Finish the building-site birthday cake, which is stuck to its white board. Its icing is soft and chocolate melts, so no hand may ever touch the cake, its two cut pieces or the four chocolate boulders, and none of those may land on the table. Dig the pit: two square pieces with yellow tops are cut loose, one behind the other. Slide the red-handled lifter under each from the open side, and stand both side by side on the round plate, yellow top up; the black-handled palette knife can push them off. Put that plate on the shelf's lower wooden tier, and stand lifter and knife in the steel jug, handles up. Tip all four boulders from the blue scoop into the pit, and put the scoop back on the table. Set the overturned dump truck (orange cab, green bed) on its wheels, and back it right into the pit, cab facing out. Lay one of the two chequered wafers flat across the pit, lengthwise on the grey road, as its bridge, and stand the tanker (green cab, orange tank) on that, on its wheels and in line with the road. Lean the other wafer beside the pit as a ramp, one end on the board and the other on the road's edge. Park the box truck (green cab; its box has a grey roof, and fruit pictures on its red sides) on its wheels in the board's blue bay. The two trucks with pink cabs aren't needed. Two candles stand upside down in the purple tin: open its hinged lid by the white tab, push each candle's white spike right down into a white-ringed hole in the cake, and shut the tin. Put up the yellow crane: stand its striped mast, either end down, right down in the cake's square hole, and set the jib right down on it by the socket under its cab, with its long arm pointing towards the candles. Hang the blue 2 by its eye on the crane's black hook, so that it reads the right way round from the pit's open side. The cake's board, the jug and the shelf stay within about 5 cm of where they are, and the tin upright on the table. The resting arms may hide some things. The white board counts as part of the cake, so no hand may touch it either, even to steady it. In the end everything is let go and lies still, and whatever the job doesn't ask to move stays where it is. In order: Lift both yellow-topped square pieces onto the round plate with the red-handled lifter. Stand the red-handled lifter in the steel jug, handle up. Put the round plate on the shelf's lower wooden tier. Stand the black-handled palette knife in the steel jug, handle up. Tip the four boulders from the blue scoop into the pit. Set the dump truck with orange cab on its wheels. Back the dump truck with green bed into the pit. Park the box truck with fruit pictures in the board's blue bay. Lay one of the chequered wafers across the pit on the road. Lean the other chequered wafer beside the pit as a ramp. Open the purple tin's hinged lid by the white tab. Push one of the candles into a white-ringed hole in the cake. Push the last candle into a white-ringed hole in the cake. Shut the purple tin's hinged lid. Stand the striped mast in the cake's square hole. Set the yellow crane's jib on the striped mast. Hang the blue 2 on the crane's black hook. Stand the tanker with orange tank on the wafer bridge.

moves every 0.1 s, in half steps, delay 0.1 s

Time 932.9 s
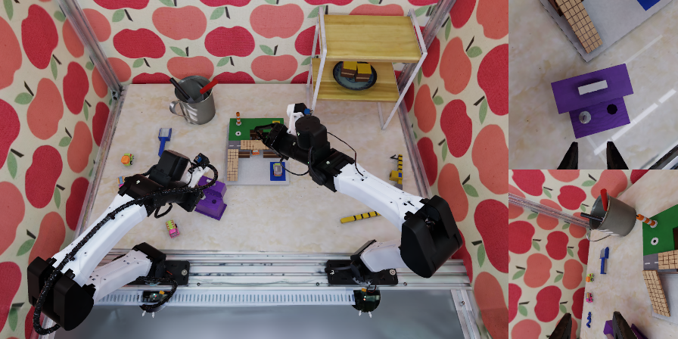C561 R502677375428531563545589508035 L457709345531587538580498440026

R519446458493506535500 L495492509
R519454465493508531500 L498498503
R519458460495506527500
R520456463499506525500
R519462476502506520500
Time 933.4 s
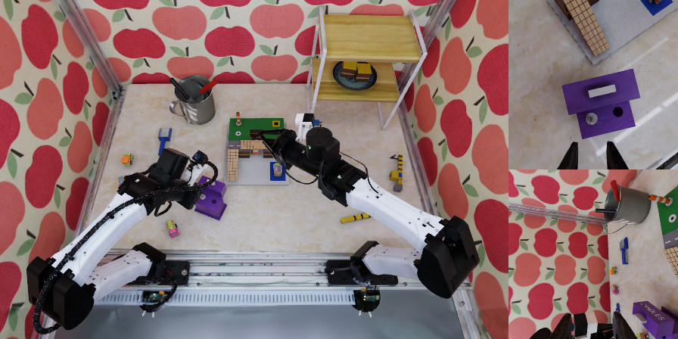C561 R504670367425522563528596499035 L457708346529587540582500443026

R516468482502504515500
R513472482503504514500
R512472479504502512500
R513470478506502513500
R512468479506502513500
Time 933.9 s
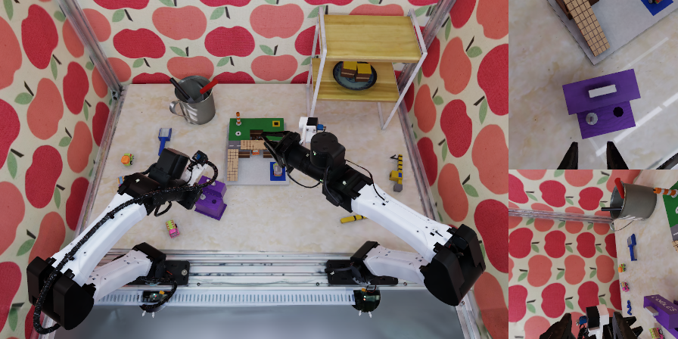C561 R505668364425518564521598496035 L457708346528587540582500443026

R512468479506502513500
R512472484506502509500
R512476488508502507500
R511480493509502505500
R510484492507502504500
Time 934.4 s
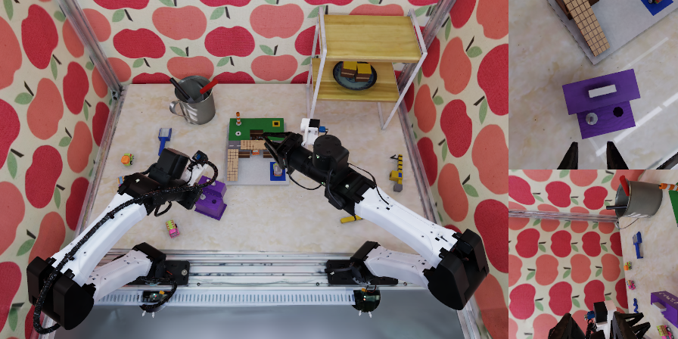C561 R505665362425516564517598496035 L457708346529587540582500443026

R510484492507500504500
R510484492507500504500
R509484494507500504500
R507486497505500503500
R503494499
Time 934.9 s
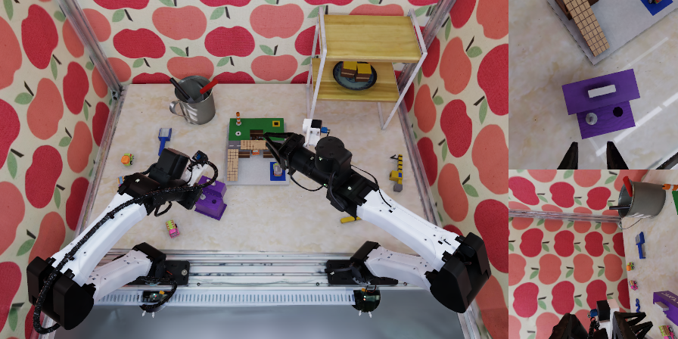C561 R506664361425513564515599497035 L457708346529587540582500442026

hold
hold
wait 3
L503516511504504498500
L508534521507506497500
L504554516503506499500
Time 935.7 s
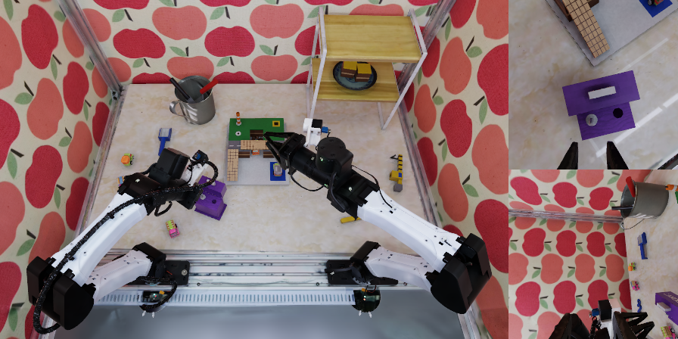C561 R506663361424512564515599498035 L457708347529586542582500442026

L495566504496506502500
L494552499495504501500
L497530498
L499520497
L502526501501502498500
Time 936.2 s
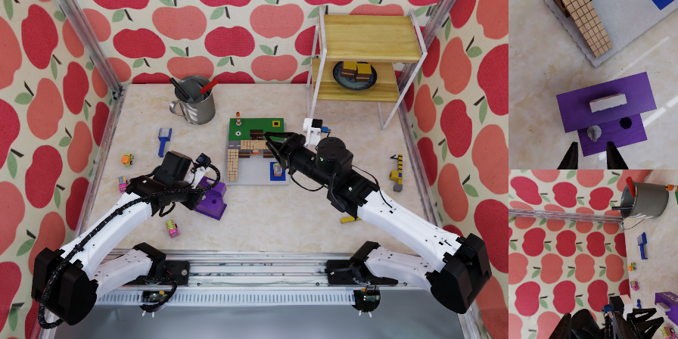C561 R506663361424512564515599499035 L457715348529586541580501441026

L503536502
L502536501
L500536500
L500532500
L499536495
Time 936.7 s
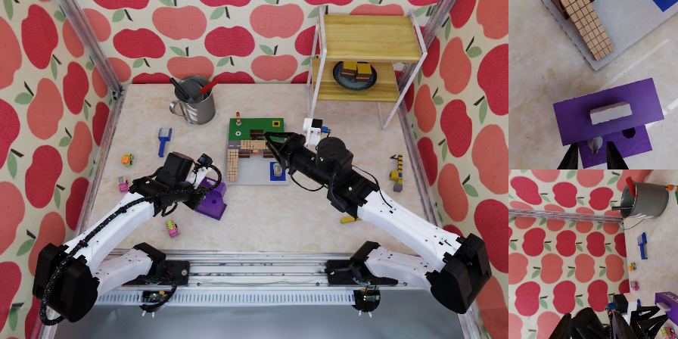C561 R506663361424512564515599499035 L458717350530586542580501441026

L499530495
L497530493496502500500
L497532493
L496534491495502501500
L497530489495502501500
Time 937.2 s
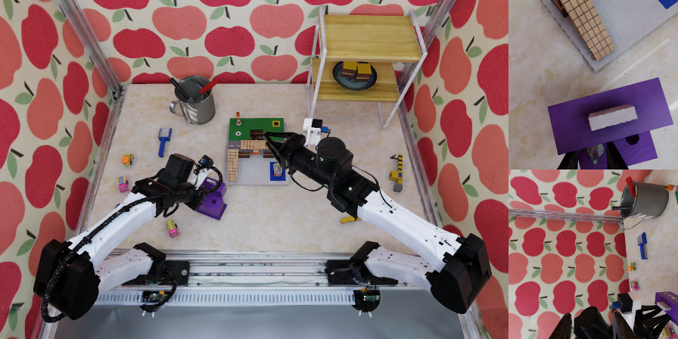C561 R506663361424512564515599499035 L459720350530585542580501441026

L497524489
L496522491
L495522490
L495522490
L495522490
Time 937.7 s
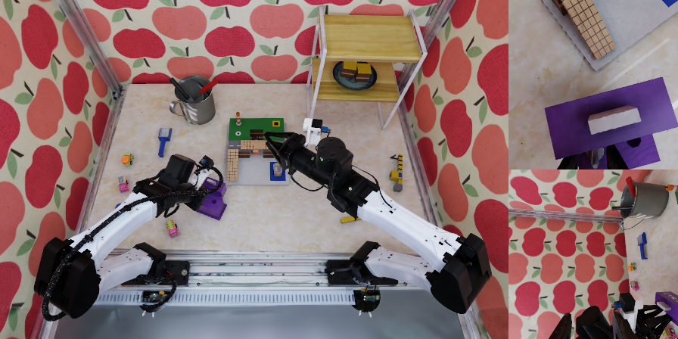C561 R506663361424512564515599499035 L459721350530586542580501441026

L497518489
L500508493
hold
hold
hold
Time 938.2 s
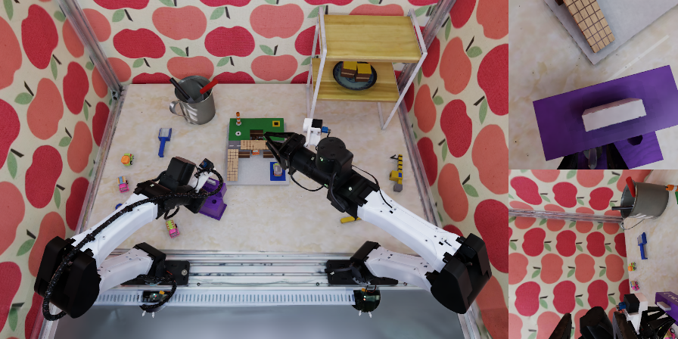C561 R506663361424512564515599499035 L458723349530587540580500440026

hold
L498500499500500500475
L498500499500500500475
L500500500500500500491
hold
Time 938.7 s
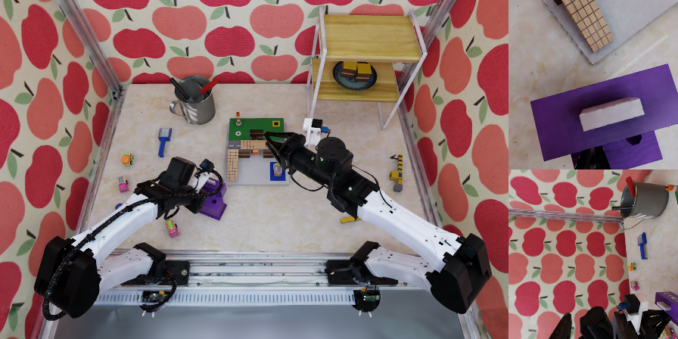C561 R506663361424512564515599499035 L458724349530587540580500440006

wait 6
L496490495496500502496
L495478490493500503496
L495462490493500503496
L495448490
L495440492
L495438492
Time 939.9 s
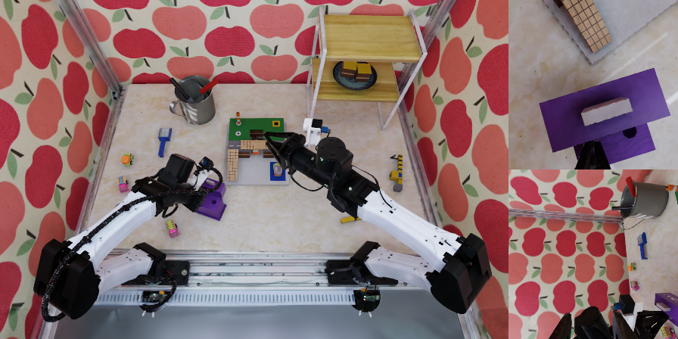C561 R506663361424512564515599499035 L458719348530587538580500440006

L497438493
L497438493
L501434494498498496496
L504432493498496492496
L511434486497490482496
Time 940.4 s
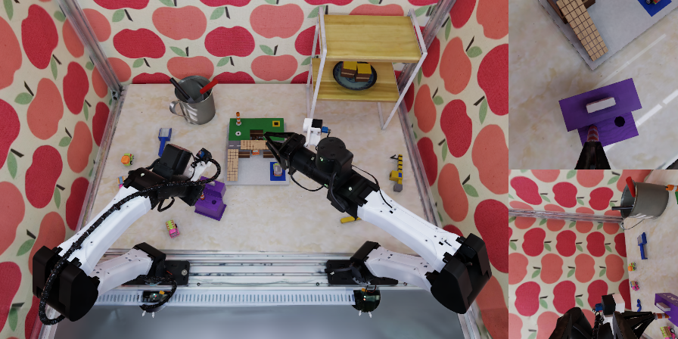C561 R506663361424512564515599499035 L458708349530587538580499439006

L515436479495484474496
L518438471491478464496
L522436467489474456496
L525432466489472452496
L527430467491472450496
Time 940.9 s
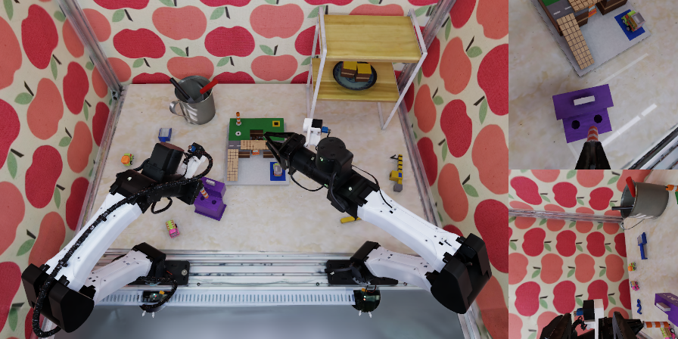C561 R506663361424512564515599499035 L461698345541582540584484448006

L531430468491474450496
L537430469490478447496
L540432484492484444496
L539432500496488441496
L535440528498490441496
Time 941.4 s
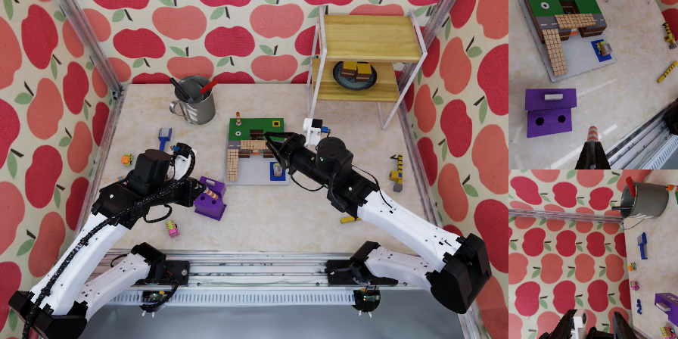C561 R506663361424512564515599499035 L465688339556570544582459460006

L530446546500494442496
L526444558503494441496
L527442560506496440496
L524440561508498440496
L524434561511498439496
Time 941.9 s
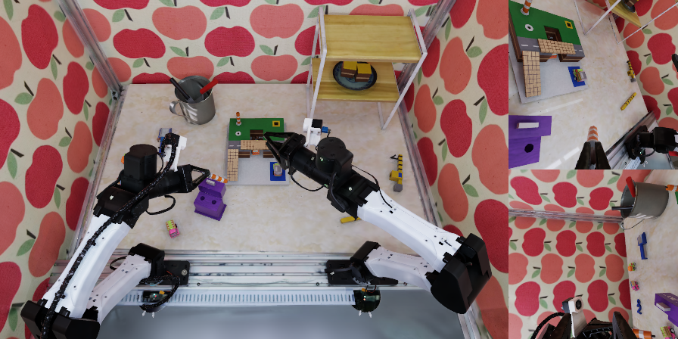C561 R506663361424512564515599499035 L468681348573547550566431470006

L521430562513496440496
L517426561515494441496
L513424559515494441496
L511420556516494439496
L511418551517496440496
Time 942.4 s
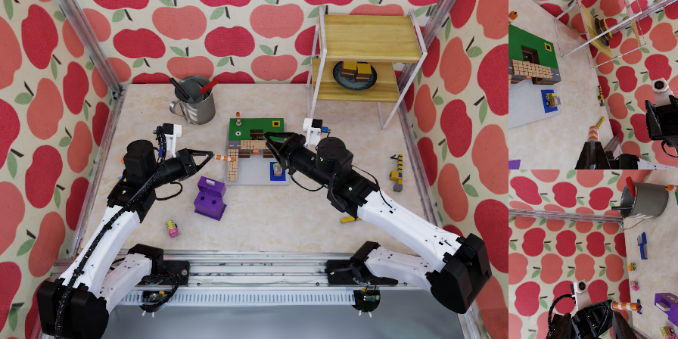C561 R506663361424512564515599498035 L470678360580523555542413475006

L509420550517494440496
L506418548519492441496
L503416549519492441496
R479494520503502502500 L501422545516490447496
R462492536504502505500 L501430538513492452496
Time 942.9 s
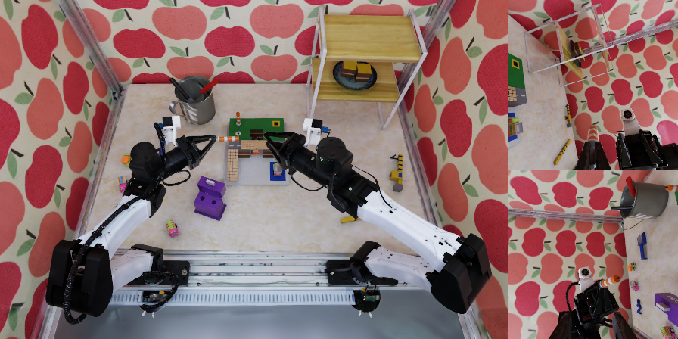C561 R506663361424513564515599498035 L472673371581497559514404477006

R453486547506502506500 L502438527513492459496
R464462537511502509500 L499446518512494468496
R471446529513502513500 L500460512510494476496
R474444524515502514500 L499470509509496482496
R473458526511502509500 L502480508506496487496
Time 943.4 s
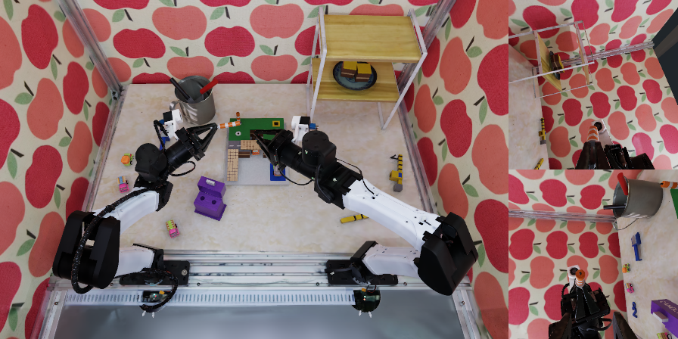C561 R500668367424516563518598496035 L473668376577482561496403476006

R475470522509504508500 L501486510503496490496
R480468521509504508500 L502486508503496490496
R481464519509504508500 L502486508503496490496
R483462520509504508500 L502488508502496492496
R481462519509502508500 L502488508502496492496
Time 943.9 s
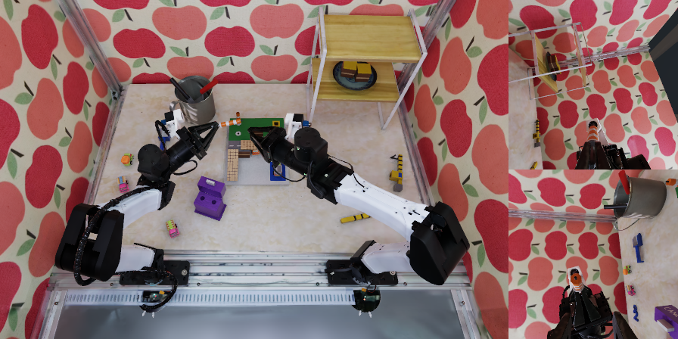C561 R496670370424517563518598495035 L473669377576480561493403477006

R482466517509502508500 L502488508504498493496
R487466513509502508500 L502488508504498493496
R491464511509502508500 L501484505506498494496
R493460508509502508500 L501480503508496495496
R493460508509502508500 L499478502508496495496
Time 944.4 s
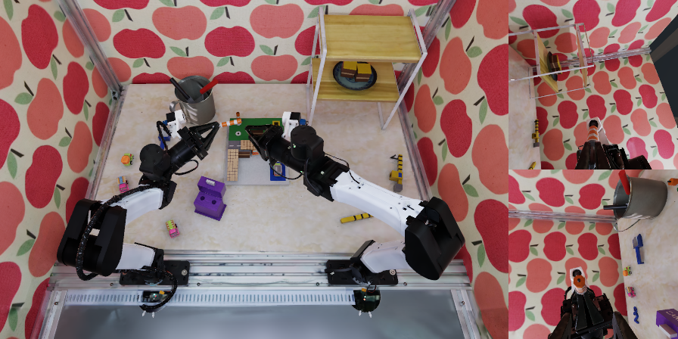C561 R494670371425518563519598495035 L474670378576480562492403479006

R493460508509502508500 L499480502508496495496
R493462508509502508500 L499482502507498497496
R494468506508502507500 L499486502
R497482505504502505500 L501490503
R500494504 L501492503
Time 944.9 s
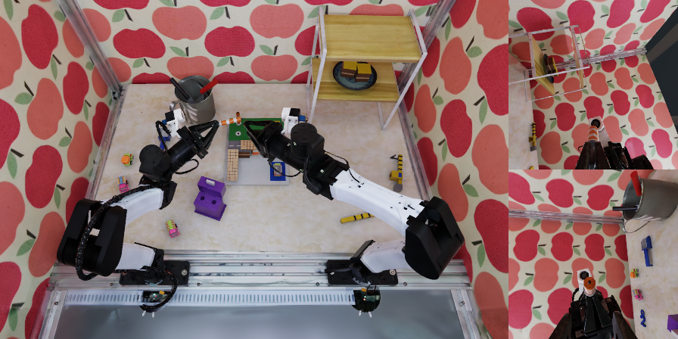C561 R493666372424513564516599498035 L474668378575478562491403476006

L501494503
L501494503
L502496501
hold
hold
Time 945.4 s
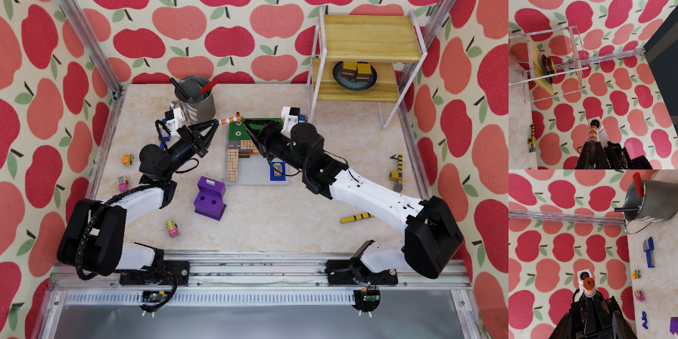C561 R493665373424512564515599499035 L474668378575477562490404476006

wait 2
R484496511501500503500
R470492522
R467492527502500504500
R470496522
R476500516
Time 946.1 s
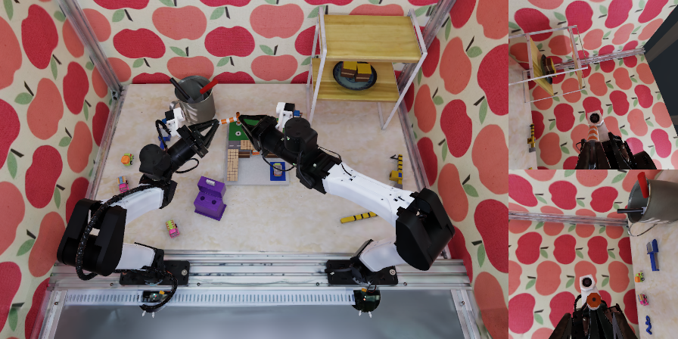C561 R489665376425511565514599499035 L474668378575477562490404476006

R478498513
R480500509
R483500509500498500500
R484502507
R484504507
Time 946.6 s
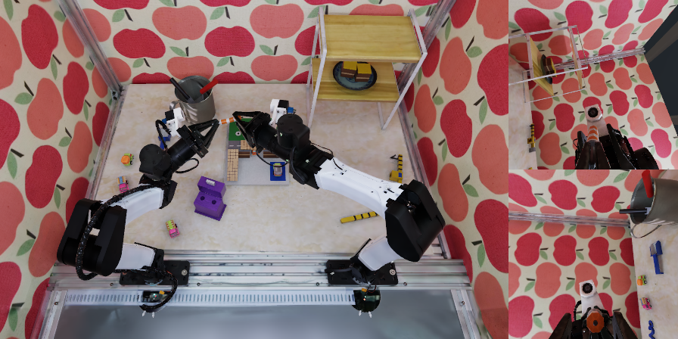C561 R486665380424511565514599499035 L474668378575477562490404476006

R484510507
R486508503
R491506499
R495500497
R496498495
